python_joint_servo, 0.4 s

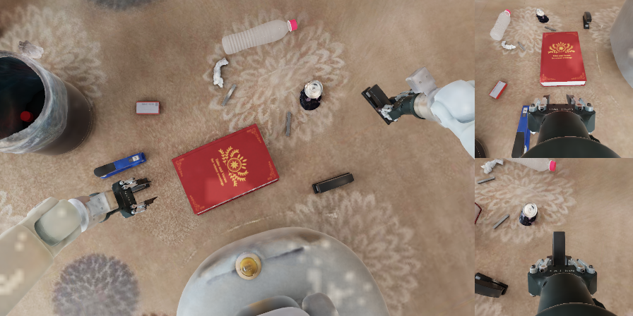R joints -39 29 -24 67 49 -34 -19, 414 -492 99, 24 8 -97, 36 -93 1, 30. L joints -14 -42 103 -80 -46 -5 22, 389 199 127, 5 -50 -87, -100 -8 -1, 44. Camera 333 -23 1120, 7 -3 -100, -31 -95 1
right.servo_j([-0.673, 0.509, -0.419, 1.161, 0.849, -0.597, -0.336])
right.gripper.move(0.030)
left.servo_j([-0.247, -0.734, 1.799, -1.394, -0.796, -0.087, 0.380])
left.gripper.move(0.044)

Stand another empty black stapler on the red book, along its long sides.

right.servo_j([-0.704, 0.531, -0.435, 1.453, 0.830, -0.710, -0.184])
right.gripper.move(0.000)
left.servo_j([-0.096, -0.729, 1.674, -1.438, -0.790, -0.229, 0.327])
left.gripper.move(0.046)
